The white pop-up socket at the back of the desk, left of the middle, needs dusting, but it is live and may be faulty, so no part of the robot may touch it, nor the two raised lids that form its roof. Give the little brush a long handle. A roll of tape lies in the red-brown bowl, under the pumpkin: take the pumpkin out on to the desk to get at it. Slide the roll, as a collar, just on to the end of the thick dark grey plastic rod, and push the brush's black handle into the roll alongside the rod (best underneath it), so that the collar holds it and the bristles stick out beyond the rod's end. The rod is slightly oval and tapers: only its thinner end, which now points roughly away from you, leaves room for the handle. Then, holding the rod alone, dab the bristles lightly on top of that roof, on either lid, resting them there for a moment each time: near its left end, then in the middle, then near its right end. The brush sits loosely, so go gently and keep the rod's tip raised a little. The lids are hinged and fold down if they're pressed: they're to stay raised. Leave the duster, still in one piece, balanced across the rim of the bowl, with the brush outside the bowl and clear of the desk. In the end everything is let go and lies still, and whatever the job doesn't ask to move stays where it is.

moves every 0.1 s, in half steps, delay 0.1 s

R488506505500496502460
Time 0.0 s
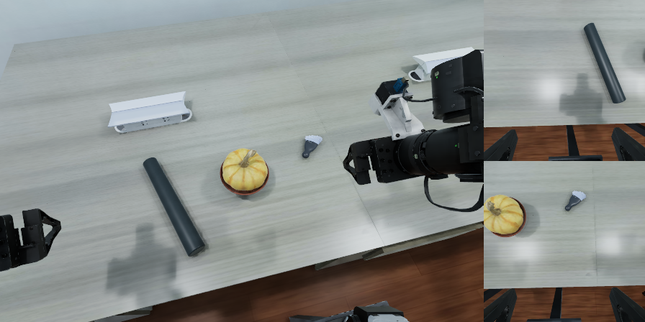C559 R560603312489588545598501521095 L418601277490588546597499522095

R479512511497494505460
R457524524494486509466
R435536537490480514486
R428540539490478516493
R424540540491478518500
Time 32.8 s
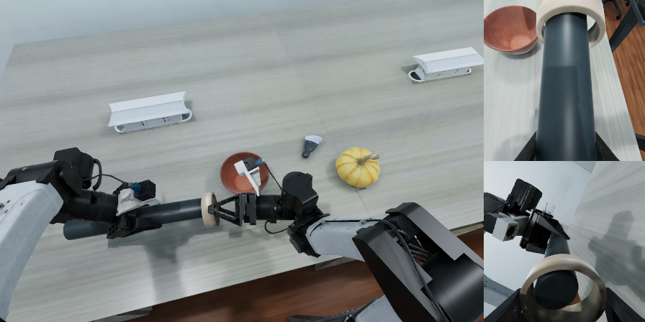C559 R484639301400507500506591541079 L455642297569572510516498401045

R493502511
R493502511
R494500509
R497498505
R499498504
hold
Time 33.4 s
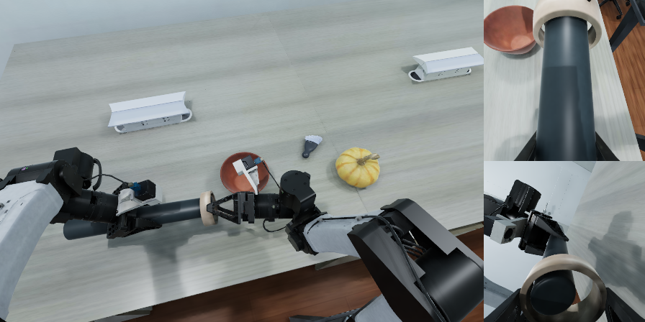C559 R483640302400507500506591540079 L455642297569572510516499401045

hold
hold
hold
R500500500500500500516
R500500500500500500516
R500500500500500500515
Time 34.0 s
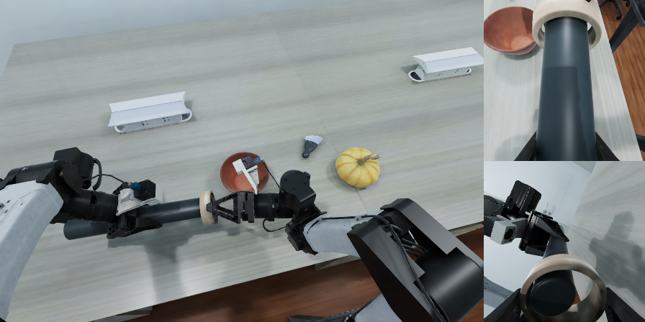C559 R483640302400506500506591541086 L455642297569572511517499401045

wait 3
R508500500
R518500502
R546498507
R570496508
R589496508496502493500
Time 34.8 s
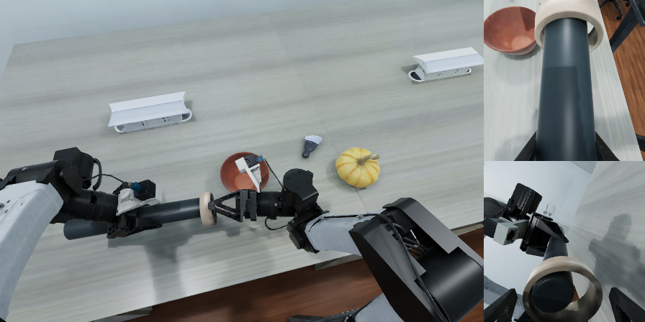C559 R486639304400506501506591540094 L455642297569571511517499401045

R593494499495502486500
R568498491495500486500
R563510489487504478500
R561524495479510468500
R567522505477518461500
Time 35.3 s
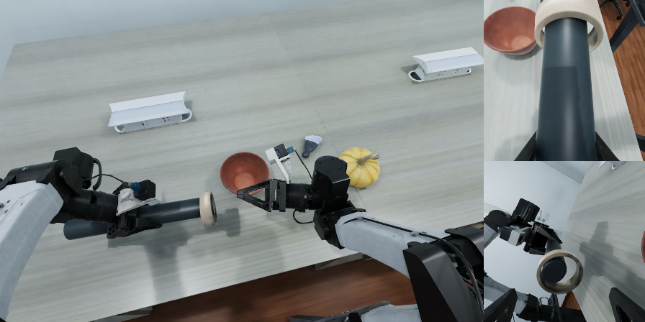C559 R501636308401513509515591539094 L455642297569571511517499401045

R574518510478522457500
R577530507473526454500
R578540501467526450500
R581538500467528450500
R581530500471526451500
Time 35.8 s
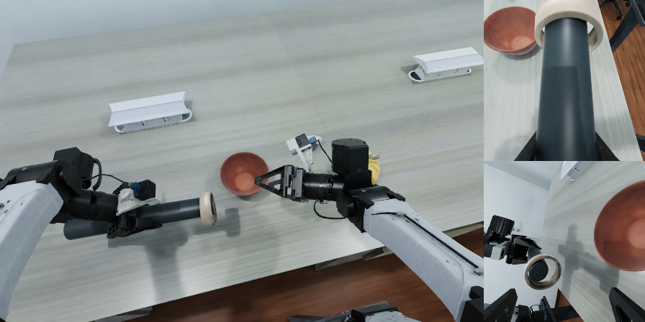C559 R514636315410536522542587526094 L455642297569571511517499401045

R583524498473528452500 L502502499500498500490
R583522498473528452500 L507504498
R581520498474528454500 L516508494500492500490
R581516500474526454500 L524512487500486498490
R582518500474528454500 L542514480502480499490
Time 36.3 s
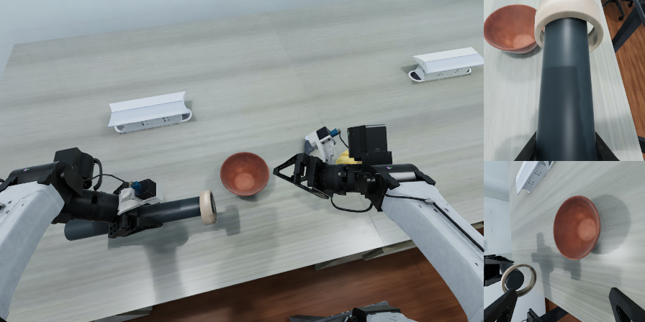C559 R528637320428562532567574506094 L456644297569572512519498402045

R584520503473528454500 L551508484506476500490
R586524501471530453500 L556506490509472498490
R586524501469530453500 L552508497511468499490
R580528516472530456472 L549512500509466498490
R575532531473530460472 L548514504510464501490
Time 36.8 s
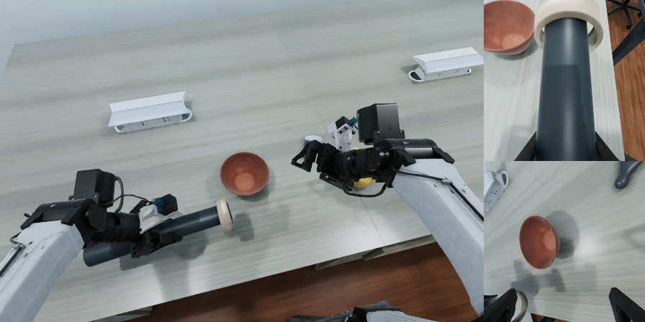C559 R542638327454581535584553487087 L467648290568571519532495405045

R557532521477522469485 L530508514510470502490
R544534530479518476500 L520506519512472503490
R538532538483516479500 L515504522512472503490
R533532556485516480500 L521510514511474505490
R526526537487512484500 L518504511511480505490
